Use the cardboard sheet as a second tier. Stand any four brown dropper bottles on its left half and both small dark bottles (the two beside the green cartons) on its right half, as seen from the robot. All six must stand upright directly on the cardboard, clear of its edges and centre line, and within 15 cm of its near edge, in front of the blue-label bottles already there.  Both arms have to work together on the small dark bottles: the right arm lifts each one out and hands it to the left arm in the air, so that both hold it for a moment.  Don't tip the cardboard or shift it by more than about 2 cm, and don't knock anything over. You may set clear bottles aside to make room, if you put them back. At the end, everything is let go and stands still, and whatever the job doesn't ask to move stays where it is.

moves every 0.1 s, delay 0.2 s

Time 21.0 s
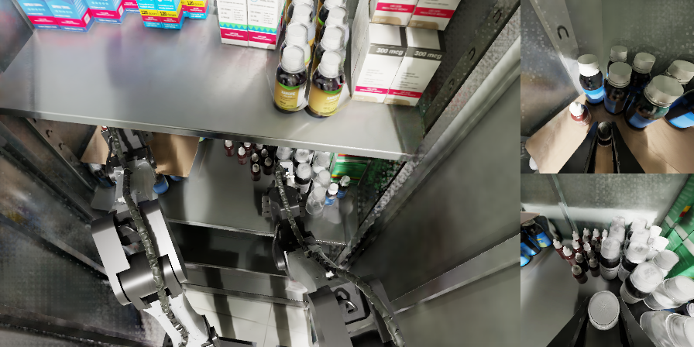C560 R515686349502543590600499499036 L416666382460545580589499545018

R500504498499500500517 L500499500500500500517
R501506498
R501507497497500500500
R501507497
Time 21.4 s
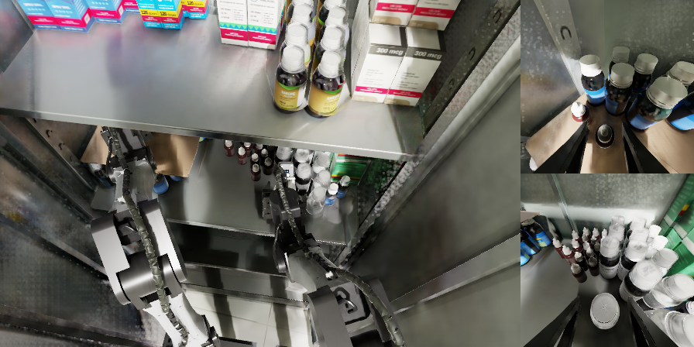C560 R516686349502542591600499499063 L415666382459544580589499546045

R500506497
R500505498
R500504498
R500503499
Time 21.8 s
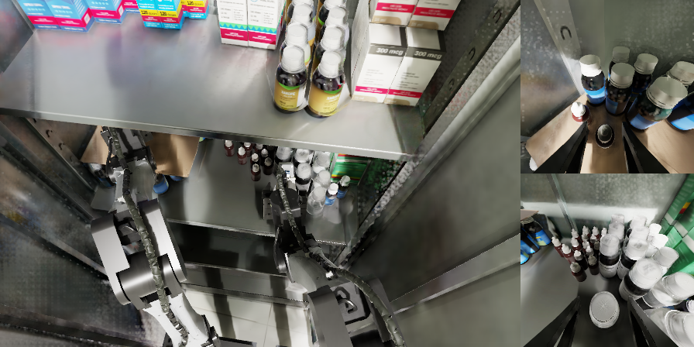C560 R516687348502543590600499499063 L415666382459544580589499546045

hold
hold
hold
hold
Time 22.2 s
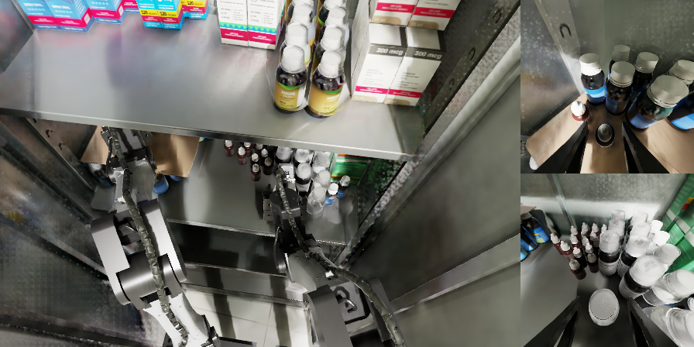C560 R516688348502545589600498499063 L415666382459544580589499546045

hold
hold
R501495495498501500500 L503491496499501501500
R501491490496502499500 L507483491498502502500
R503478488497505500495 L517477481499505504500
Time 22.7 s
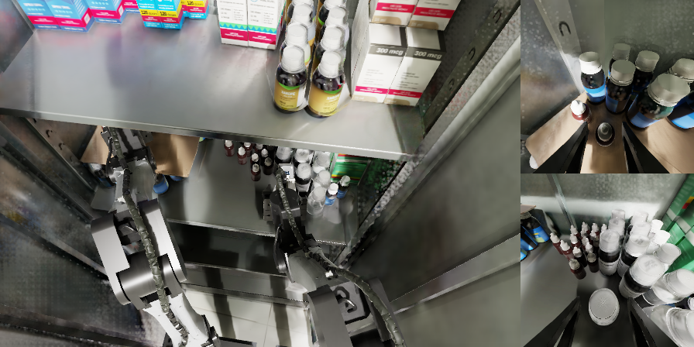C560 R516688348502546589600498499063 L415667382459545579589499546045

R505462490501507502495 L527467473501508506500
R505444493506509503495 L546469470502513506500
R506434495509510504500 L559477474502517504500
R518445492508515503500 L575492481501522502500
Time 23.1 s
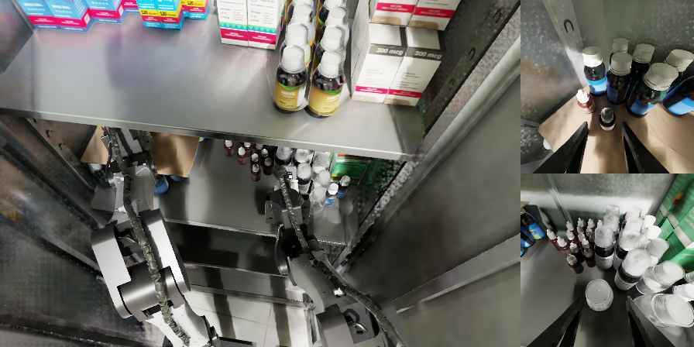C560 R518684344505549587600498495058 L418664375460547579590502544045

R531459489506519502500 L583503484501525501500
R544480488503523500500 L584506486502526500495
R552491490502526500500 L583502488504527500495
R549504496502523499500 L582497491507527499500
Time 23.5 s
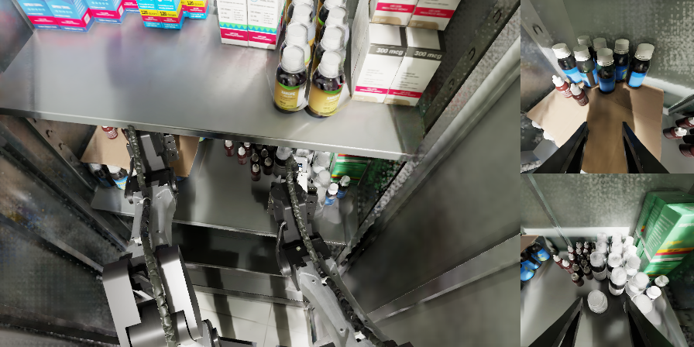C560 R524669342517543589598502481057 L443666367478549584597504523043

R540515499501519499500 L582495492508528498500
R525523500499512498500 L582497492509528498500
R516526499497508498500 L582499492510528498500
R509511500501505499500 L580503493511527497500
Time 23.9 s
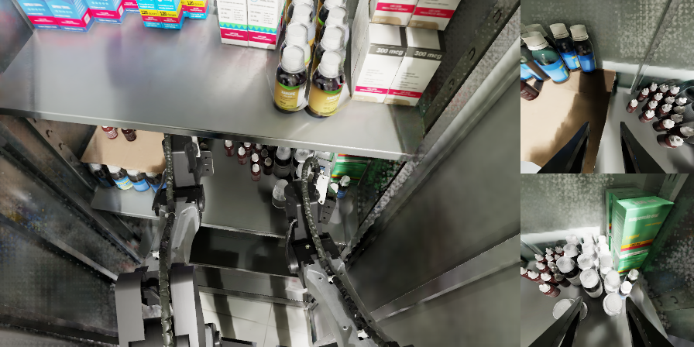C560 R537675341534545583593499462057 L467670365502549587600502497041

R506498501504504500500 L578506494511526497500
R504492502505503500500 L564515498509521497500
R504492502504503500500 L552527499505517498500
R504493501503503499500 L533528499502511499500
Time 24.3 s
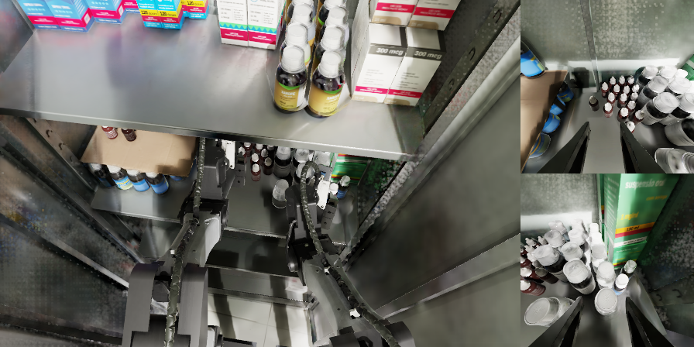C560 R538680341536547581592497461057 L487675363522545587597500475041

R504493501503503499500 L521523499501508500500
R503494501503502500500 L513507500503505499500
R502495501 L510499500504504499500
R501497500 L510495499504504499500
